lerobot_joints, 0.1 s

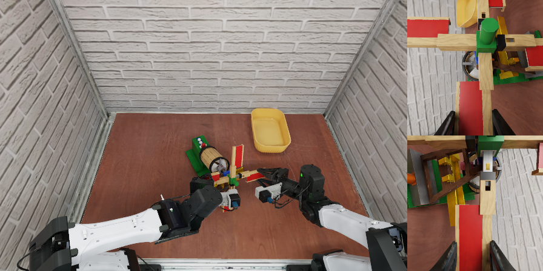R joints 12 71 20 28 -36 -84, 303 -140 143, 60 73 -33, 47 1 89, 39. L joints -65 68 43 -11 -42 56, 243 53 207, 86 -26 -45, -47 -1 -88, 40. Camera -131 70 901, 63 0 -77, 0 -100 0
{"right_j1.pos": 12.2, "right_j2.pos": 71.3, "right_j3.pos": 20.2, "right_j4.pos": 28.2, "right_j5.pos": -35.9, "right_j6.pos": -84.2, "right_grip.pos": 42, "left_j1.pos": -64.8, "left_j2.pos": 68.3, "left_j3.pos": 43.2, "left_j4.pos": -11.2, "left_j5.pos": -42.0, "left_j6.pos": 55.7, "left_grip.pos": 43}

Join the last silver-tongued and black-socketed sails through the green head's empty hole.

{"right_j1.pos": 13.6, "right_j2.pos": 70.7, "right_j3.pos": 20.2, "right_j4.pos": 27.6, "right_j5.pos": -35.5, "right_j6.pos": -83.9, "right_grip.pos": 37, "left_j1.pos": -65.2, "left_j2.pos": 68.6, "left_j3.pos": 42.9, "left_j4.pos": -9.2, "left_j5.pos": -39.9, "left_j6.pos": 55.5, "left_grip.pos": 37}
